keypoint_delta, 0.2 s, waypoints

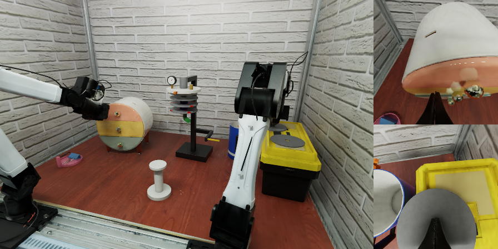R 359 270 796, 26 79 55, 91 0 -42, 0. L -369 258 874, 10 51 86, 99 0 -12, 0. Camera 462, 0 32 95, 100 0 0

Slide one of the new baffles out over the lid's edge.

R489494491498504494498504494 L499500500501499499501500499
